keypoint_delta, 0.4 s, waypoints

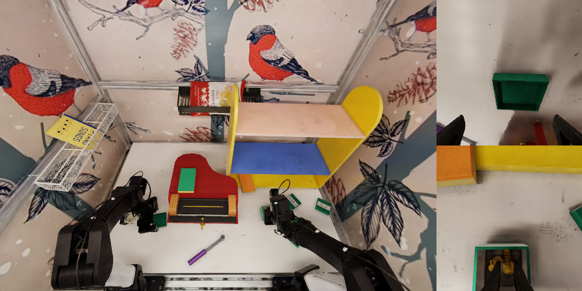R 260 834 332, -2 81 58, 100 0 4, 16. L -262 819 288, 23 97 0, -20 5 98, 93. Camera 875, 2 75 67, 100 -2 0

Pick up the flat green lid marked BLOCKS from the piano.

R520440500496500500504500500 L506538507498495514502505506
